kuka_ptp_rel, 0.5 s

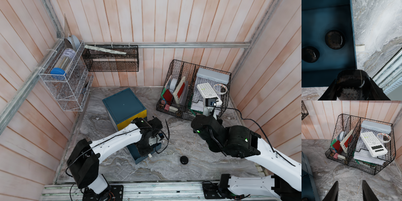R joints 61 66 83 -65 56 41, 240 -161 351, 90 -6 -43, -5 -100 2, 38. L joints -50 91 72 -72 0 13, 176 101 107, -2 2 -100, -89 -45 1, 47. Camera -111 66 888, 63 -1 -78, -2 -100 0

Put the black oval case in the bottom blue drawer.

R: GRIP(38.1)
L: PTP_REL {A1 5.78, A2 0.44, A3 -0.05, A4 1.15, A5 0.22, A6 2.30}
L: GRIP(42.2)
